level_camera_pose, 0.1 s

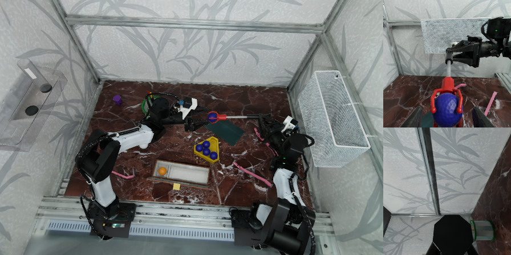R 283 716 473, -40 1 92, 0 100 -1, 20. L 61 706 476, 100 -2 5, 5 2 -100, 55. Camera 972, 0 86 51, 100 0 0
R571679368460501592500600499020 L515677369600498505505502400055

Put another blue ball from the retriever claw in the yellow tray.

R571679368461501592501600499000 L519680369600500505505499400055
